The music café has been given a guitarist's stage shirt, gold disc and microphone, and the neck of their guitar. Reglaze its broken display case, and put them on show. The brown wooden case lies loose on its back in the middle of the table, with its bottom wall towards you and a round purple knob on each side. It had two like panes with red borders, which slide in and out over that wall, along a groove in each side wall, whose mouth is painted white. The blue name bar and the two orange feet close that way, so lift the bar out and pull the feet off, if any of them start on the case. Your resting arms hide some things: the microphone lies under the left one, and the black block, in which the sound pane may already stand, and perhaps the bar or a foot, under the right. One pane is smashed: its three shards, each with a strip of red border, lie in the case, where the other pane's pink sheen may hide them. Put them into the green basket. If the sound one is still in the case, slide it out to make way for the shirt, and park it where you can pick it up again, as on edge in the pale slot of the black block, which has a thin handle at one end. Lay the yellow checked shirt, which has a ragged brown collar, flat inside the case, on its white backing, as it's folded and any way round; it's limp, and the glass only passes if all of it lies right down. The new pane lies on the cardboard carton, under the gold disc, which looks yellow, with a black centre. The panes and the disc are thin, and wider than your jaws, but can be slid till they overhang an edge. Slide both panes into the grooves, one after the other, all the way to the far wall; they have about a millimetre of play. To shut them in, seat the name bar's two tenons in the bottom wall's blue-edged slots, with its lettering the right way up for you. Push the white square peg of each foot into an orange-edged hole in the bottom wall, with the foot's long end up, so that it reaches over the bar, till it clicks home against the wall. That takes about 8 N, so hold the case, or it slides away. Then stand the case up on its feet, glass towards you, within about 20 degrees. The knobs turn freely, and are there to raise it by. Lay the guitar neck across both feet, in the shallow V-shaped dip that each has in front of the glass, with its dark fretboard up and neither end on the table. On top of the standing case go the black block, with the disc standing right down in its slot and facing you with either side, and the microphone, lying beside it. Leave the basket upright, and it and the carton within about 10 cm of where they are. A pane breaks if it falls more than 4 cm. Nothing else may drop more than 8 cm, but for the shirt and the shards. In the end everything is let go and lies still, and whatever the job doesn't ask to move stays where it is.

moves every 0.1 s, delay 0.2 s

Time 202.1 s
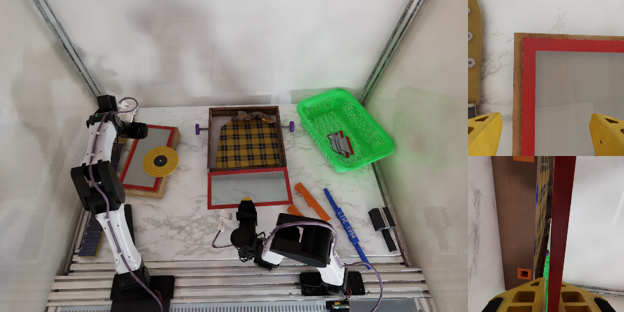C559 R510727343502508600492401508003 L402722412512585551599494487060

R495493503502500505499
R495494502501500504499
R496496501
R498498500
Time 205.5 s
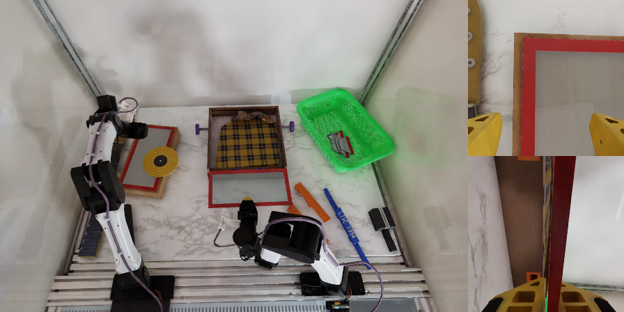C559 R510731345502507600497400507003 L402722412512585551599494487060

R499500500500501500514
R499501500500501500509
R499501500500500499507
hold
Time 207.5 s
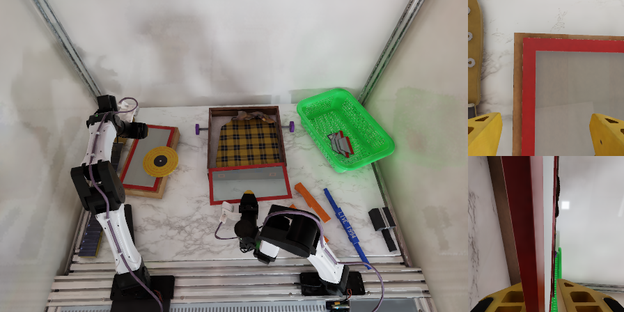C559 R512732351504507600498400507012 L402722412512585551599494487060

R497501504500499499494
R498501504500499499494
R497501503
R497499503
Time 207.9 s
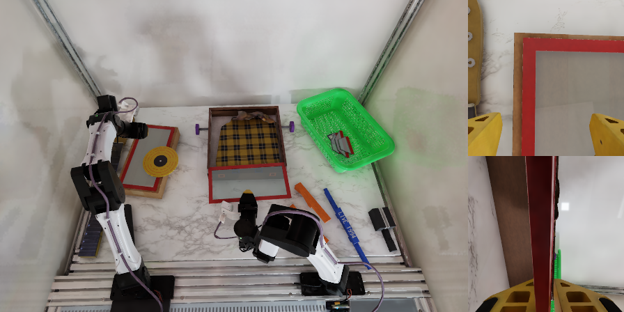C559 R511732351503507600498400507005 L402722412512585551599494487060

R497499502
R497498502
R497498502
R497498502
R498499501
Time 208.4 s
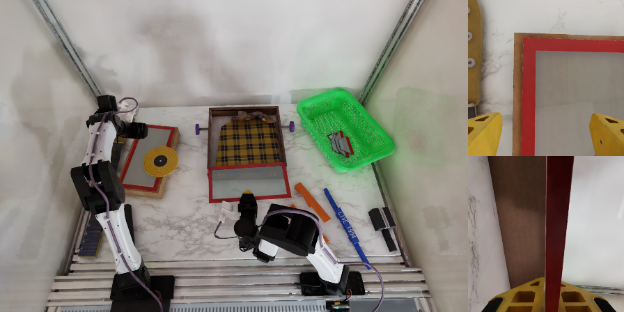C559 R511732352503507600497400507003 L402722412512585551599494487060

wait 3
R501500495500501500500
R502499490
R503499486
R504499482
R504499479500502499500
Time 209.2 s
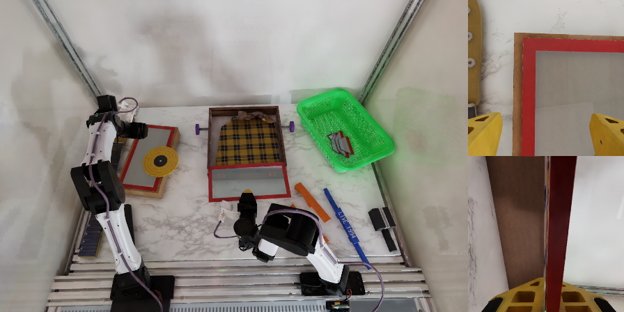C559 R511732352503507600497400507003 L402722412512585551599494487060

R506499478499502499500
R507494484
R508489489499502499500
R509483493500502499496
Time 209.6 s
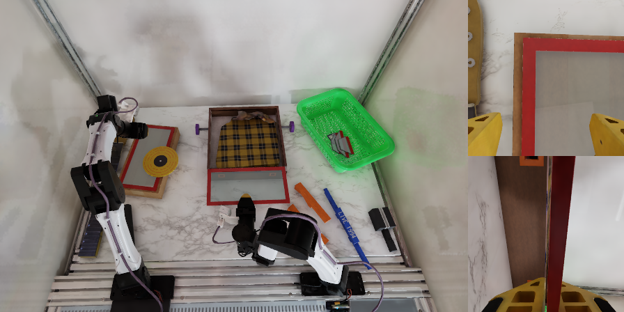C559 R509732347501507600497400507003 L402722412512585551599494487060

R510479494
R509483494
R509488494
R509494494499502498499
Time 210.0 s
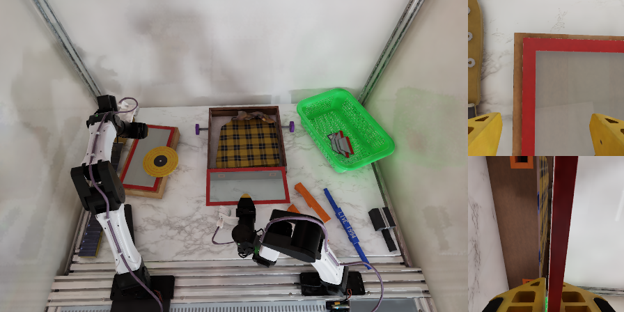C559 R509729347501507600499400507002 L402722412512585551599494487060

R509497494499502497499
R509496494500502498499
R508495494
R507494495
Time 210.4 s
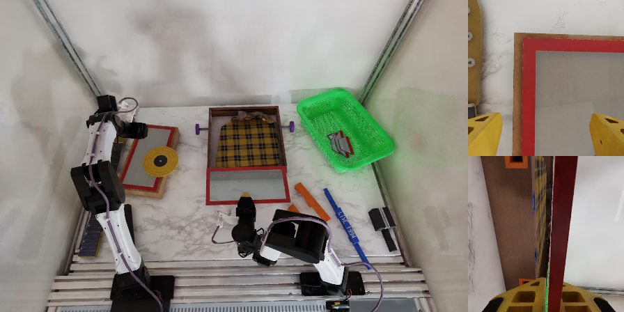C559 R509728346500507600497400507002 L402722412512585551599494487060

R505495497
R504498499
R503501500
R502502500
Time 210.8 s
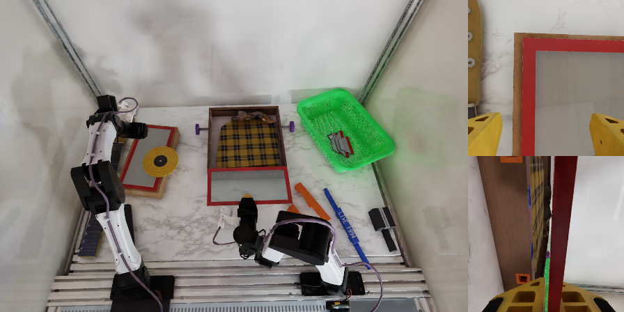C559 R510726345502506600498400506002 L402722412512585551599494487060

R501502500
hold
hold
hold
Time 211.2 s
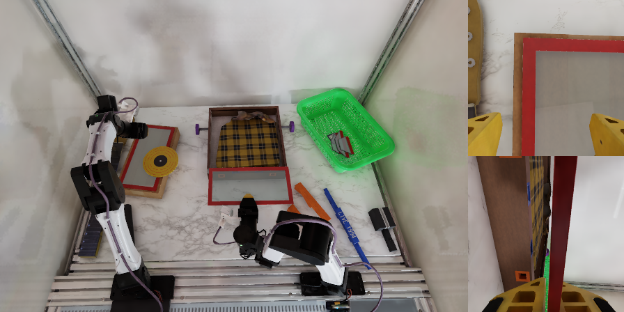C559 R511726345502506600498400506002 L402722412512585551599494487060

R498504501
R498507501500500501499
R498507501
R497510501
R497512501500500500499
R496514502
R496510502
R495504502501500503499
R495500502501500504499
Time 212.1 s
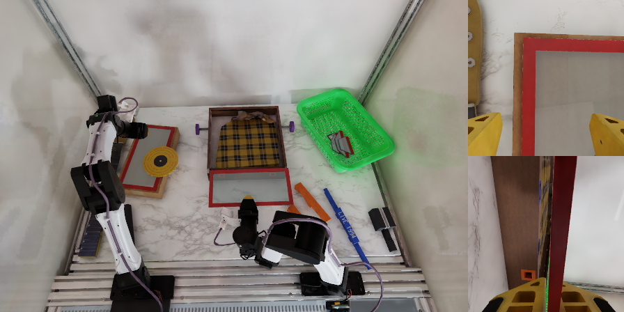C559 R511730345503508600494400508002 L402722412512585551599494487060

R495499502501500505499
R495499502501500505499
R495499502501500505499
R495499502501500504499
R496499502501500504499
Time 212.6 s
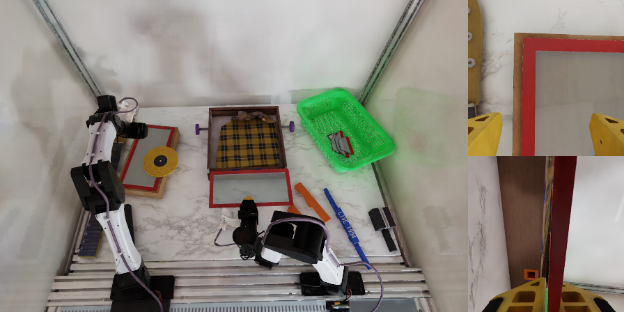C559 R511731345503508600494401508002 L402722412512585551599494487060

R498500501
hold
hold
hold
